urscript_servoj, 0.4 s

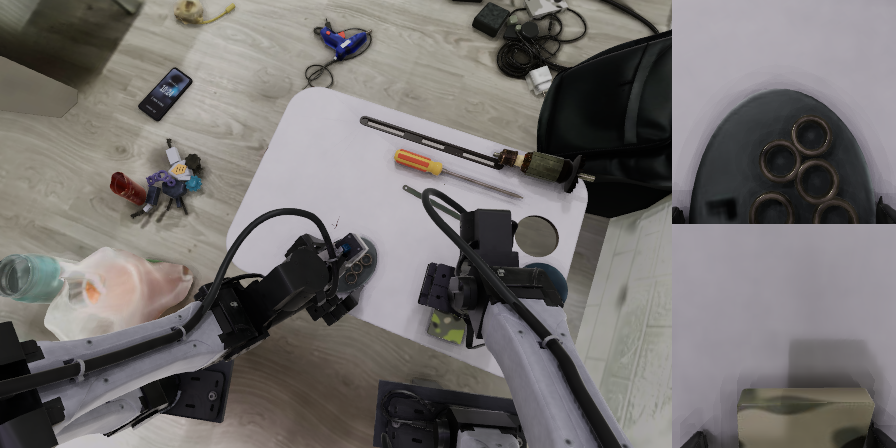R joints 4 80 33 -40 1 14, 201 -220 14, 7 -2 -100, -17 -98 0, 73. L joints -51 92 26 15 -2 -3, 223 -30 14, 45 -47 -76, -73 -68 -1, 91. Camera 141 -76 667, 23 9 -97, 12 -99 -6
servoj([0.0647, 1.3887, 0.5843, -0.7062, 0.0238, 0.2373]) # right
rq_move(51) # right
servoj([-0.8852, 1.5987, 0.4613, 0.2665, -0.0427, -0.0461]) # left
rq_move(2) # left

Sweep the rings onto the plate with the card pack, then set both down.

servoj([0.0643, 1.2767, 0.7457, -0.9653, 0.0291, 0.2436]) # right
rq_move(50) # right
servoj([-0.8948, 1.2552, 0.4702, -0.0823, -0.0490, -0.0530]) # left
rq_move(0) # left
